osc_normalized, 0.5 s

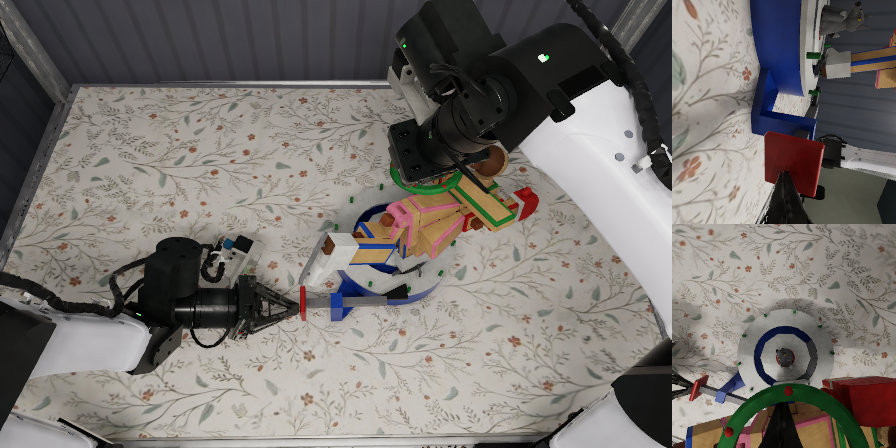R 345 -107 261, 40 14 -91, 34 -94 0, 0. L 219 57 61, 10 -94 -34, 2 -34 94, 0. Camera 3 4 709, 49 -2 -87, -1 -100 2

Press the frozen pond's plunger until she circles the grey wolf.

[0.001, -0.002, 0.000, -0.003, -0.002, -0.002, 1.00, -0.008, 0.023, -0.006, 0.003, 0.005, 0.001, 1.00]
